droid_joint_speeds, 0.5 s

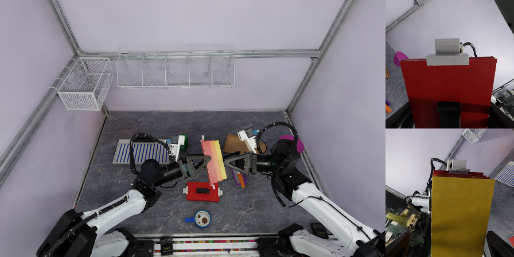R joints 22 60 40 20 -65 53, 211 -59 321, 7 100 1, 59 -3 -81, 94. L joints -37 69 30 53 34 -65, 227 8 314, 29 -94 21, -57 0 82, 84. Camera -118 63 894, 64 -2 -77, -2 -100 1

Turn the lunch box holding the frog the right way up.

[-0.49, -0.36, -0.02, -1.05, 0.37, -1.03, 0.00, 0.31, 0.25, 0.48, -1.23, 0.60, 1.15, 0.24]
